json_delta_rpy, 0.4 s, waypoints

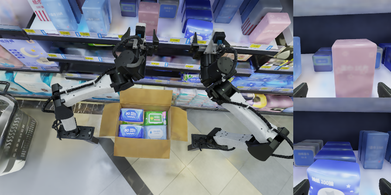R 338 -238 494, 98 0 18, 0 -100 2, 93. L 337 24 496, 99 -1 16, -1 -100 -3, 93. Camera -149 -21 966, 39 1 -92, 7 -100 2

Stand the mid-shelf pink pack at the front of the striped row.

{"right": {"grip": 1.00}, "left": {"position": {"x": 2.6, "y": -19.3, "z": 2.0}, "rotation": {"roll": -0.6, "pitch": -1.5, "yaw": 1.0}, "grip": 1.00}}
